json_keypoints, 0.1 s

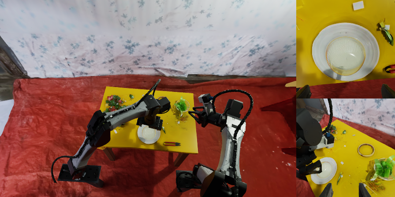R 272 -257 253, 55 72 -43, 72 -67 -19, 36. L 245 -48 97, -1 1 -100, -18 -98 -1, 92. Camera -141 -45 967, 55 1 -83, 5 -100 2
{"right": {"points": [206.3, -343.4, 305.5, 251.9, -238.9, 258.8, 292.0, -276.1, 248.0]}, "left": {"points": [245.4, -49.8, 216.7, 234.7, -103.3, 95.9, 254.6, 7.3, 97.5]}}

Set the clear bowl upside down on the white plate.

{"right": {"points": [206.3, -343.3, 305.6, 251.9, -238.8, 258.8, 292.1, -276.2, 248.0]}, "left": {"points": [246.1, -47.7, 215.7, 235.3, -101.4, 94.9, 254.9, 10.0, 96.6]}}
